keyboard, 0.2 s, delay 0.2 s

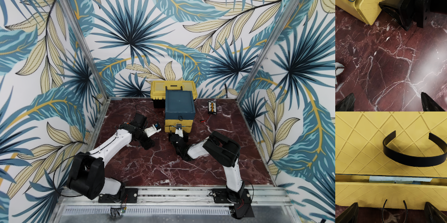R 88 838 510, -3 37 93, 100 -2 4, 83. L -87 770 411, 38 88 27, 52 3 -85, 82. Camera 877, 2 77 64, 100 -2 0

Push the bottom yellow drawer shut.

R> f1 s1 x1 L> x1
